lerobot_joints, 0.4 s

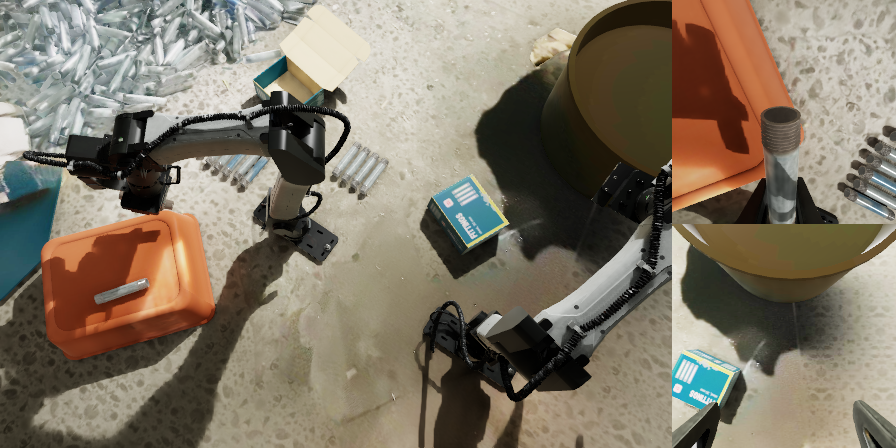R joints -13 77 99 -83 -6 -12, 279 -277 309, 50 -2 -87, 0 -100 2, 94. L joints 125 76 68 -67 1 7, -153 449 161, -14 22 -97, 88 47 -2, 20. Camera -217 -36 983, 27 19 -95, 58 -82 0
{"right_j1.pos": -13.4, "right_j2.pos": 76.9, "right_j3.pos": 99.0, "right_j4.pos": -82.8, "right_j5.pos": -5.8, "right_j6.pos": -12.2, "right_grip.pos": 100, "left_j1.pos": 125.3, "left_j2.pos": 75.8, "left_j3.pos": 67.8, "left_j4.pos": -67.2, "left_j5.pos": 0.7, "left_j6.pos": 7.4, "left_grip.pos": 21}

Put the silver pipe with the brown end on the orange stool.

{"right_j1.pos": -13.4, "right_j2.pos": 76.9, "right_j3.pos": 99.0, "right_j4.pos": -82.8, "right_j5.pos": -5.8, "right_j6.pos": -12.2, "right_grip.pos": 100, "left_j1.pos": 144.1, "left_j2.pos": 97.0, "left_j3.pos": 89.6, "left_j4.pos": -73.7, "left_j5.pos": 0.0, "left_j6.pos": 1.9, "left_grip.pos": 8}
